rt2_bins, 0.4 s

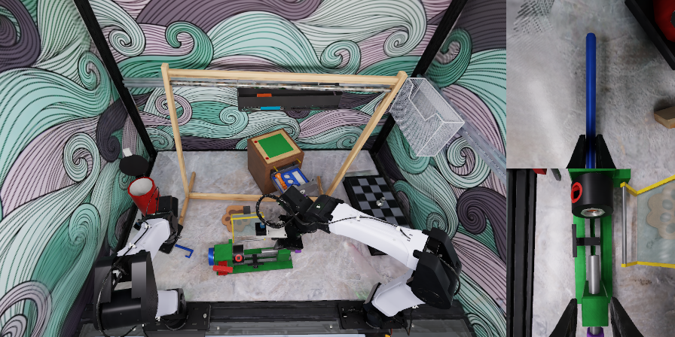R 184 -7 149, -3 46 -89, 100 7 0, 28. L 232 380 50, 17 30 -94, 95 -32 7, 8. Camera -128 68 888, 65 0 -76, -1 -100 0

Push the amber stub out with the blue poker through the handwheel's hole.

0 128 128 128 128 128 128 178 120 126 132 124 127 70 255
